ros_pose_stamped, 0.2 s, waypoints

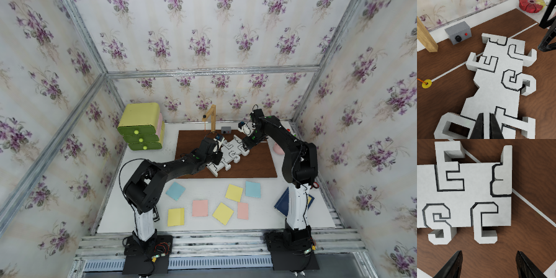R 466 -192 101, 24 17 -95, 60 -80 1, 58. L 412 -18 113, 65 -47 -59, -59 -81 0, 7. Camera -124 35 866, 64 0 -77, -2 -100 -2
right_pose: {position: {x: 0.4659, y: -0.1921, z: 0.1014}, orientation: {x: -0.937, y: -0.316, z: -0.144, w: 0.044}}
right_gripper: {position: 0.0582}
left_pose: {position: {x: 0.4117, y: -0.0183, z: 0.1126}, orientation: {x: 0.849, y: -0.275, z: 0.428, w: 0.140}}
left_gripper: {position: 0.0067}

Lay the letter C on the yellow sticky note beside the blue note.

right_pose: {position: {x: 0.4583, y: -0.1919, z: 0.0963}, orientation: {x: -0.937, y: -0.323, z: -0.124, w: 0.043}}
right_gripper: {position: 0.0580}
left_pose: {position: {x: 0.4117, y: -0.0184, z: 0.1123}, orientation: {x: 0.848, y: -0.277, z: 0.430, w: 0.140}}
left_gripper: {position: 0.0063}
